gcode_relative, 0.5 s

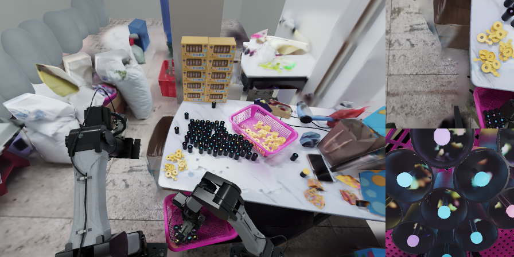R 157 26 -142, -3 1 -100, 54 84 -1, 36. L 276 276 318, 50 1 -87, 0 -100 0, 92. Camera -96 19 846, 68 2 -74, 3 -100 0

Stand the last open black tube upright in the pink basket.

T1 G91 G1 X11.9 Y-7.4 Z1.3 A0.0 B0.0 C0.0 S35.3
